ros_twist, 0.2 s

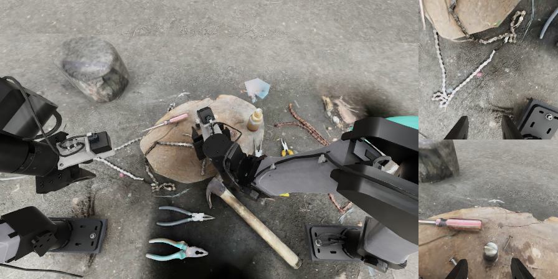R 298 20 309, 82 44 -36, 48 -88 1, 44. L 143 266 390, 12 -20 -97, -93 -37 -4, 36. Camera 37 -12 808, 40 1 -92, 3 -100 0

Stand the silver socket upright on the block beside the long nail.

right_twist: {linear: {x: -0.149, y: -0.074, z: 0.158}, angular: {x: 0.02, y: -0.02, z: 0.01}}
right_gripper: {position: 0.044}
left_twist: {linear: {x: 0.000, y: 0.000, z: 0.000}, angular: {x: 0.00, y: 0.00, z: 0.00}}
left_gripper: {position: 0.036}
